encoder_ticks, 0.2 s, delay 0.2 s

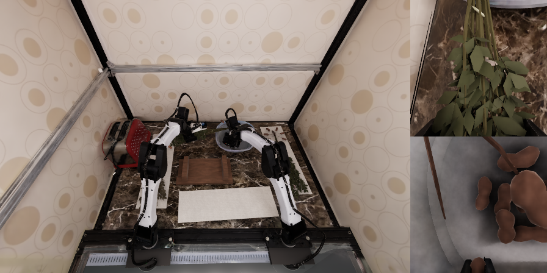R joints 23 140 118 -45 -1 38, 524 -87 37, 36 17 -92, -23 -94 -26, 11. L joints -16 131 114 -40 16 63, 546 126 113, 43 -38 -82, -90 -22 -36, 77. Camera -127 67 896, 64 -1 -77, -1 -100 0
2312,3643,3386,1541,2034,2484,11,1862,3540,3341,1589,2225,2767,77

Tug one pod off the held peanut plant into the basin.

2306,3649,3424,1493,2075,2392,10,1862,3530,3331,1589,2221,2767,37
